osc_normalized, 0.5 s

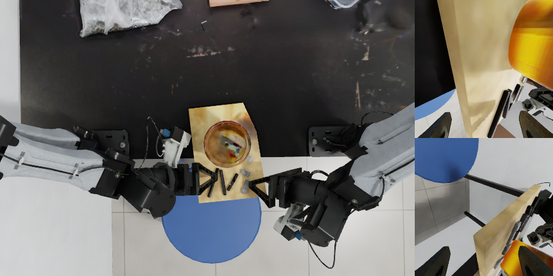R -91 -106 12, 11 75 -66, -9 67 74, 79. L -78 36 20, -2 -73 -68, 8 -68 73, 78. Camera 6 -18 874, 1 5 -100, -2 -100 -5

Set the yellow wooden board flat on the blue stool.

[-0.003, 0.019, -0.002, 0.005, 0.002, 0.000, -0.69, 0.003, -0.019, -0.003, 0.011, -0.008, 0.003, -0.69]
